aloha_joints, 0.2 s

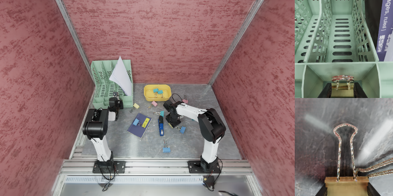R joints 31 111 74 -54 0 88, 291 -130 16, -2 -4 -100, -84 -55 4, 48. L joints -1 109 46 34 -3 -2, 484 307 59, 88 5 -48, 5 -100 0, 32. Camera -118 71 886, 61 -1 -79, 0 -100 1
[-0.009, 1.901, 0.811, 0.598, -0.055, -0.039, 0.34, 0.546, 1.943, 1.288, -0.951, 0.000, 1.538, 0.52]

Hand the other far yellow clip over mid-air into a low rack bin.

[-0.016, 1.732, 0.773, 0.476, -0.068, -0.045, 0.35, 0.546, 1.943, 1.288, -0.951, 0.000, 1.538, 0.38]
